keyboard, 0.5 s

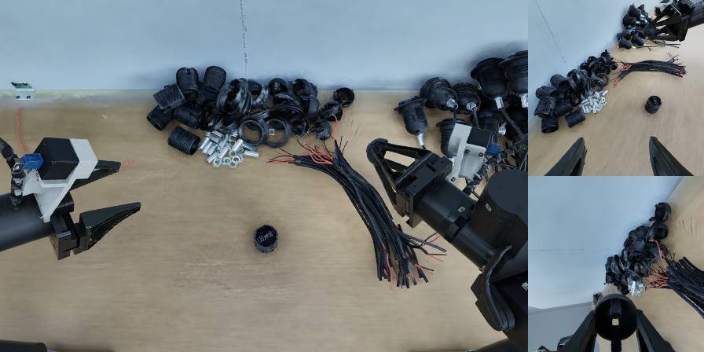R 159 535 231, -57 30 76, 28 95 -17, 37. L -174 489 170, 78 43 45, 50 -1 -87, 58. Camera 687, 0 93 35, 100 0 0

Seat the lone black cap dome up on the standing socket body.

R> d1 r9 s3 i2 e3 j8 x5 L> x1
